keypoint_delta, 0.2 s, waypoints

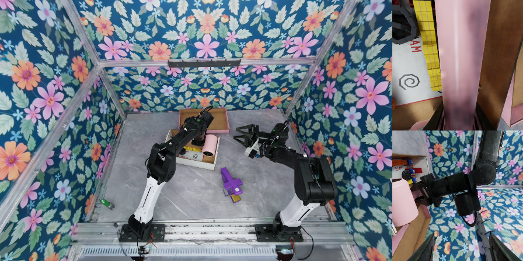R 189 673 492, -98 0 21, 0 -100 -1, 67. L 6 836 559, 0 96 29, 23 -28 93, 33. Camera 910, -1 79 61, 100 2 0

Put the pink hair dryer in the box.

R500500500500505500499496500 L498519507494513457510493517
